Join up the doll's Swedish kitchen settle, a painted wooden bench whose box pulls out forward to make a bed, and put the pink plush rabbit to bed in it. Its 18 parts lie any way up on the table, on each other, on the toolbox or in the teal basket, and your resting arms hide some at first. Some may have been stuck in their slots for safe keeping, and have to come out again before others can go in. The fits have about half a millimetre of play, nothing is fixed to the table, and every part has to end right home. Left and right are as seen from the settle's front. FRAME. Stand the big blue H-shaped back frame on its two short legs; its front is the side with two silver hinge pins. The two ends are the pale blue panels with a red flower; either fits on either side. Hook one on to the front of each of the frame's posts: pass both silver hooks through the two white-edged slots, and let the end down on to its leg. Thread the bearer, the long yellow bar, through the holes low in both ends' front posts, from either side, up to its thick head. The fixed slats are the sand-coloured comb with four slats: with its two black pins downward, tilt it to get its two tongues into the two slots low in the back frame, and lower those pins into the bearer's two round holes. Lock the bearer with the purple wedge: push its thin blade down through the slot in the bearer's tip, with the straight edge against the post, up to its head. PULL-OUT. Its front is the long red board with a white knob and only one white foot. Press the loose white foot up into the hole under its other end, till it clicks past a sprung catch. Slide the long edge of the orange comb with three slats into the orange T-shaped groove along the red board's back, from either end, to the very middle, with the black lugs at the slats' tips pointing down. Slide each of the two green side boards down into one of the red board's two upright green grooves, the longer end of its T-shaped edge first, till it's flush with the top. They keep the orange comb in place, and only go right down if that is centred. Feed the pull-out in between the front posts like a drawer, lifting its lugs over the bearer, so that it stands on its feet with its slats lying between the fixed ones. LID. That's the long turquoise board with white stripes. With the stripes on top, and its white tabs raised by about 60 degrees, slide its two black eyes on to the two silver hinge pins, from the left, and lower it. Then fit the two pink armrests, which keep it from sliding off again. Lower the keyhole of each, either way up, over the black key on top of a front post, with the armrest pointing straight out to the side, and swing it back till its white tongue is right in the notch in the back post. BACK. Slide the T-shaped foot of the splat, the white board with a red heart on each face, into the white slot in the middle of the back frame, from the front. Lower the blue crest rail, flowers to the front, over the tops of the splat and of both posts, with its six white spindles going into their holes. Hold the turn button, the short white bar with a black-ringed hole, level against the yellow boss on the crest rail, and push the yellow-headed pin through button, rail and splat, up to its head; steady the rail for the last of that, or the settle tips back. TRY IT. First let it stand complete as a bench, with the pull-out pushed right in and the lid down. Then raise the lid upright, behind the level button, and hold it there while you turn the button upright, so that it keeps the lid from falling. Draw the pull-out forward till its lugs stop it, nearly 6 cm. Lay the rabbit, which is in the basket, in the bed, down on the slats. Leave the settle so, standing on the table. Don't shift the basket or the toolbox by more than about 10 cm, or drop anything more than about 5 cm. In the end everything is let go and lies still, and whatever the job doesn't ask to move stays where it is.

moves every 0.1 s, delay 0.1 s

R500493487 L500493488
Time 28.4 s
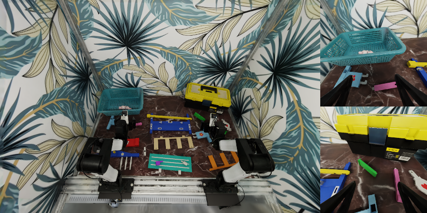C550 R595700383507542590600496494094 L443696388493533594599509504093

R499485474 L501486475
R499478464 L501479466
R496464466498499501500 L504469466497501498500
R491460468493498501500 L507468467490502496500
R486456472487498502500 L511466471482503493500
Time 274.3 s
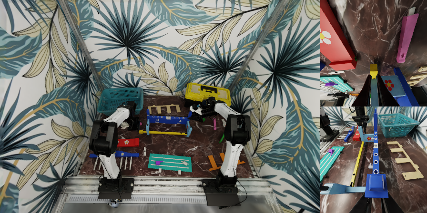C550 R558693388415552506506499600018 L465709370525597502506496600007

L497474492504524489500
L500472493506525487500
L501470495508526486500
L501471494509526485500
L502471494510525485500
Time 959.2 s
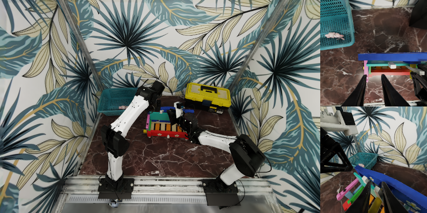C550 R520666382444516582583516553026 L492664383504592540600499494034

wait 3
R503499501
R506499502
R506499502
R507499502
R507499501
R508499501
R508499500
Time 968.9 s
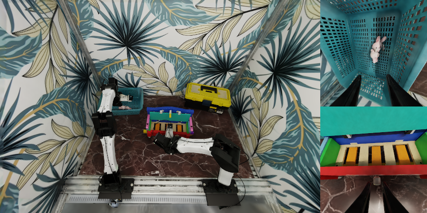C550 R519704354506572569600501490026 L425694422499594534508534406056

R502510506
R503511505499498498500
R503511503499498497500
R504511503499498497500
R504510504499498498500
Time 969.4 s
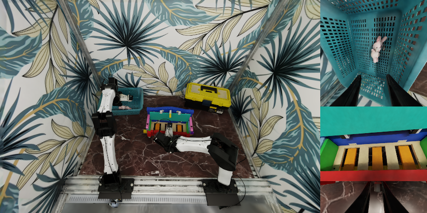C550 R519707357506572569600502490026 L425694422499594534508534406056

R504508503
R504507501
R504507500
R504507500
R504506500
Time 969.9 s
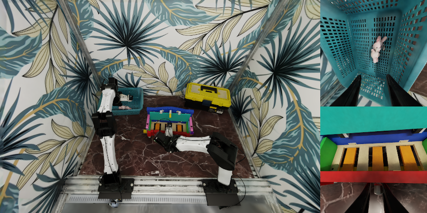C550 R519708358505572569600501491026 L425694422499594534508534406056

R503504500
R502502500
hold
hold
R501500500500500499495
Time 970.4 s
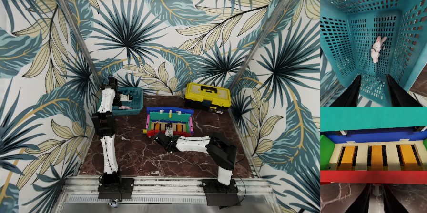C550 R519709358505573569600501492026 L425694422499594534508534406056

R501500500500500499495
R501500500500500500493
R501499499500500500493
R500499499500500500493
R499498499501500500493
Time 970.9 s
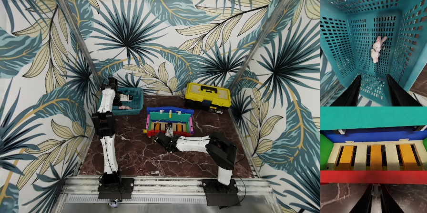C550 R520709358506573568600500492017 L425694422499594534508534406056

R500498500501500500493
R499498500501500500495
R499498500501500500506
R500499500
R500499500
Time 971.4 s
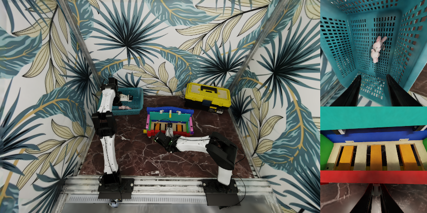C550 R520709358506573568600500492017 L425694422499594534508534406056

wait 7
R500499497
R499499494
R499499492
R499499491
R499499489
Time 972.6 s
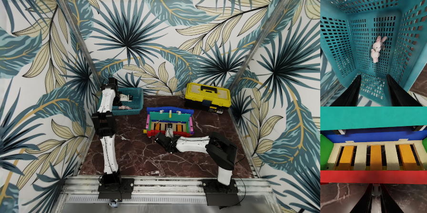C550 R520709357506572569600500492017 L425694422498594534508534406056

R499499487
R499499485
R499499487
R499499486497498500500
R500499485497498500500
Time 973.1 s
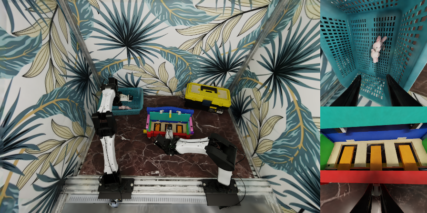C550 R519709355507570571600500491017 L425694422498594534508534406056

R499499483497498501500
R499499484496498501500
R498499484496498501500
R498499484496499501500
R498499482496498501500
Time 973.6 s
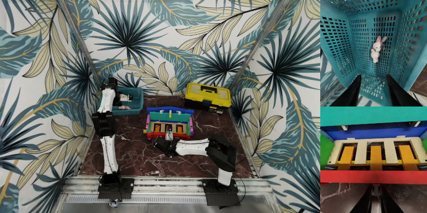C550 R519709353507570571600499491017 L425694422498594534508534406056

R498498483496498501500
R499499483496498501500
R499499483496499501500
R499499483496499501500
R499498484496499501500
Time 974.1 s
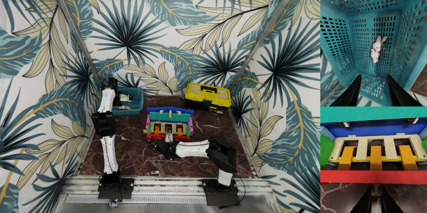C550 R519709350507570571600499491017 L425694422498594534508534406056

R499499484496499501500
R499499484496498501500
R499499484496498501500
R499499485496499501500
R499499486496499501500
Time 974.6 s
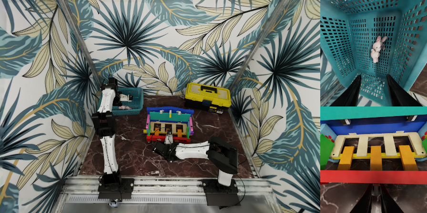C550 R519710347507570572600499491017 L425694422498594534508534406056

R499498487496499501500
R499499488496499501500
R499499489496498501500
R499498490496498501500
R499498490496498501500
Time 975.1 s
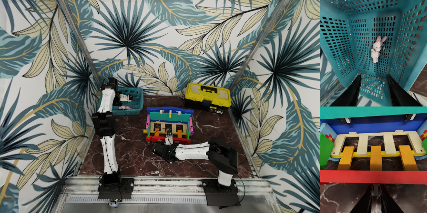C550 R519710346507569572600499491017 L425694422498594534508534406056

R499499491496498501500
R499499492496499501500
R499499495497499501500
R499499498
hold
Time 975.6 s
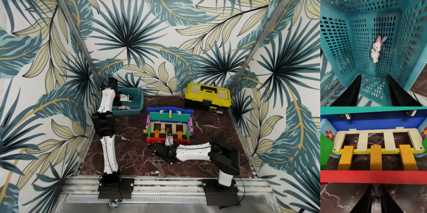C550 R519709344506572569600499493017 L425694422498594534508534406056

hold
hold
R498499500
R498499500
hold
hold
R498499501
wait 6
R499499500
R499499499
R499499498
R499499497
R499499498
R499499498
R499499498
R499499498
R499499498
R499499498
R499499498
hold
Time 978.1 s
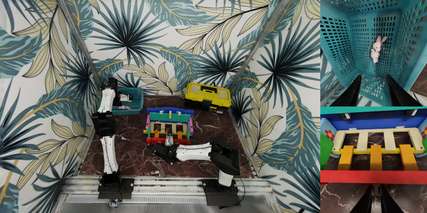C550 R519709343506572569600499493017 L424694422498594534508534406056

hold
hold
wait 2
R500500500500500500490
hold
R500500500500500500516
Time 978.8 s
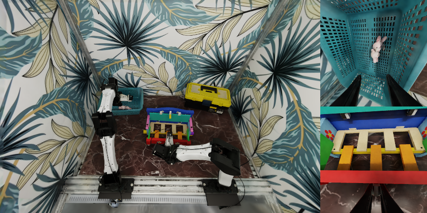C550 R519709343506573569600499493017 L424694422498594534508534406056

R500500500500500500516
R501500500500500500513
R503502503
R505503504
R504502504
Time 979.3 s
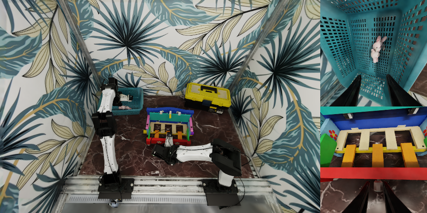C550 R518709342504573568600501493032 L424694422498594534508534406056

R504502503
R503502502
R503497496
R503492491
R502487486
R500481484
R499477483
R501477483
R513472489502497500500
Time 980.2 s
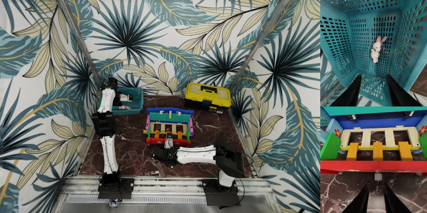C550 R517705337503574567600501494032 L424694422498594534508534406056

R523467494501492501500
R530463498501488502500
R531465497502484500500
R529470498502482499500
R524477497502482498500
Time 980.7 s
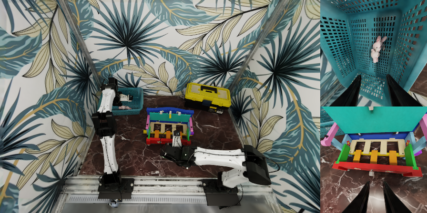C550 R526689334492571570600507504032 L424694422498594534508534406056

R522476497504481498500 L502505502
R520475496506480498500 L503509503499501500500
R517479496506481498500 L504511504
R515478497508482498500 L503517506
R513481497509483497500 L502518508
